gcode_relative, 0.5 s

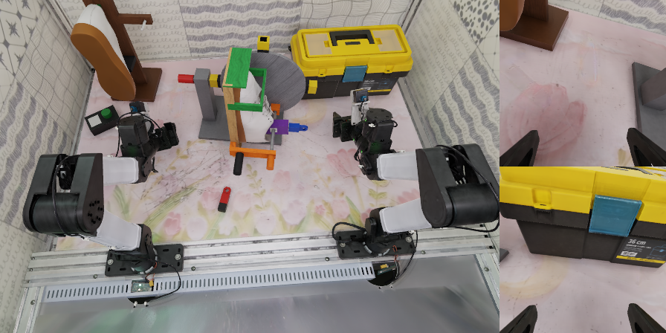R 359 -297 106, 93 0 -36, 5 -99 12, 86. L 372 277 72, 85 -9 -53, 3 -98 22, 84. Camera -192 26 833, 48 -2 -88, -7 -100 -2

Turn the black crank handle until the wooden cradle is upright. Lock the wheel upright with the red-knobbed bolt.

T1 G91 G1 X-47.5 Y31.4 Z14.9 A-16.4 B0.9 C10.9 S76.3
T2 G91 G1 X3.7 Y-14.8 Z37.9 A-18.5 B3.3 C1.4 S72.9
